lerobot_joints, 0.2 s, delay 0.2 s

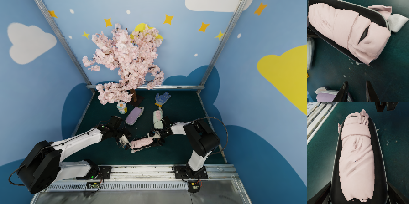R joints 31 103 40 -12 -52 -70, 200 -56 27, -21 77 -60, 97 24 -3, 80. L joints -30 79 37 -23 21 113, 218 108 61, 15 -51 -85, -51 69 -51, 26. Camera -52 -54 803, 63 -2 -78, -1 -100 2
{"right_j1.pos": 30.7, "right_j2.pos": 102.6, "right_j3.pos": 39.9, "right_j4.pos": -11.7, "right_j5.pos": -51.9, "right_j6.pos": -69.8, "right_grip.pos": 89, "left_j1.pos": -29.5, "left_j2.pos": 78.9, "left_j3.pos": 37.3, "left_j4.pos": -23.1, "left_j5.pos": 21.1, "left_j6.pos": 112.7, "left_grip.pos": 29}

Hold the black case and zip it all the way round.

{"right_j1.pos": 31.2, "right_j2.pos": 102.5, "right_j3.pos": 39.4, "right_j4.pos": -11.3, "right_j5.pos": -48.4, "right_j6.pos": -69.7, "right_grip.pos": 44, "left_j1.pos": -29.1, "left_j2.pos": 80.1, "left_j3.pos": 38.6, "left_j4.pos": -24.2, "left_j5.pos": 22.9, "left_j6.pos": 117.6, "left_grip.pos": 31}
